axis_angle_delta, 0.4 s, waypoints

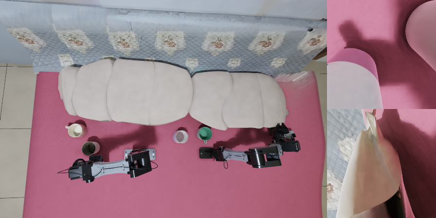R 206 -640 124, 92 -24 -30, -28 11 -95, 40. L -28 487 108, 6 9 -99, 100 2 6, 6. Camera 117 200 1220, 15 -9 -98, -1 -100 9

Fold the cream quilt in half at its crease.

right position: 0.2 -0.2 1.6; rotation: -0.64 -0.77 0.04 4.4; gripper: 0.0
left position: -0.2 -1.7 -3.3; rotation: -0.99 0.04 0.15 4.1; gripper: 0.0
